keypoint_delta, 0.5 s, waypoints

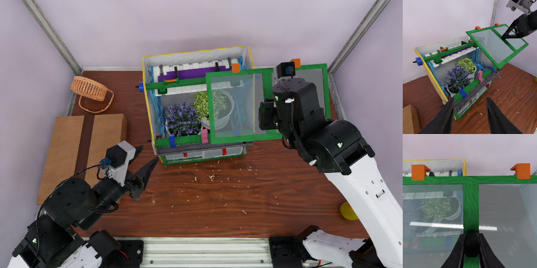R 174 522 333, -6 62 78, 100 -1 8, 20. L -133 534 194, 59 22 78, 80 0 -61, 45. Camera 875, -1 91 42, 100 1 0

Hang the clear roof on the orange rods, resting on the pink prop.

R336518499507484511467485509 L500500500504500497497500503
